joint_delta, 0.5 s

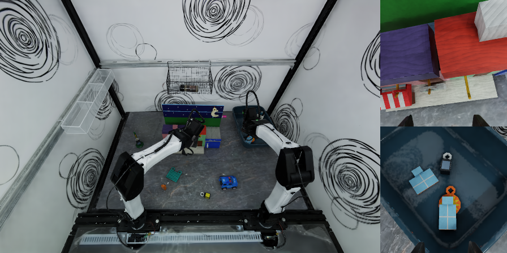R joints 7 102 79 -36 27 38, 445 -323 157, 51 -40 -76, -62 -78 0, 40. L joints -41 101 83 -41 -25 -23, 376 63 177, 63 -1 -78, -17 -98 -12, 53. Camera -128 55 890, 64 0 -77, -1 -100 0

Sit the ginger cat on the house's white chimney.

R500500500500500500501 L531309329271661687502
